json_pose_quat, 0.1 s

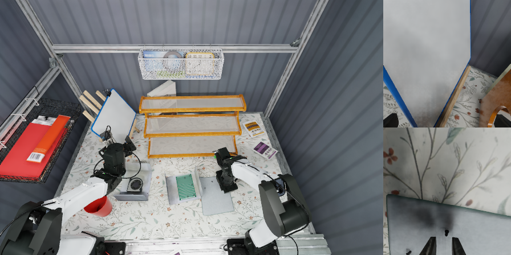R 251 -219 27, 5 2 -100, -96 -28 -5, 17. L 407 269 191, 92 29 -28, 35 -91 21, 92. Camera -79 -46 880, 63 -3 -77, -3 -100 1
{"right": {"position": [0.251, -0.219, 0.027], "rotation": [0.022, -0.800, 0.599, -0.013], "gripper": 0.017}, "left": {"position": [0.407, 0.269, 0.191], "rotation": [0.026, -0.772, -0.208, -0.600], "gripper": 0.092}}

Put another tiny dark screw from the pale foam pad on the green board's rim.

{"right": {"position": [0.250, -0.220, 0.027], "rotation": [0.018, -0.800, 0.599, -0.010]}}
